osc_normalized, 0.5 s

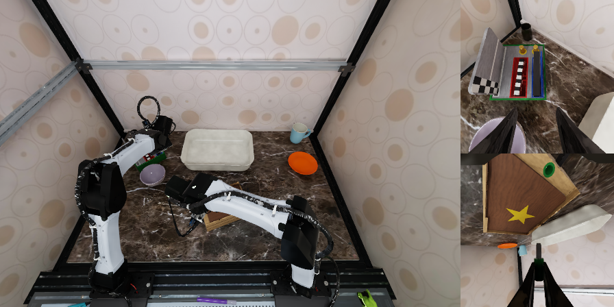R 269 -16 185, 61 -23 -76, 54 82 19, 13. L 537 285 134, 54 44 -72, 62 -78 -1, 56. Camera -58 -53 795, 64 -2 -77, -1 -100 1

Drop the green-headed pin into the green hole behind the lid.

[-0.140, 0.287, -0.125, -0.245, -0.058, 0.225, 1.00, 0.000, 0.000, 0.000, 0.000, 0.000, 0.000, -0.21]
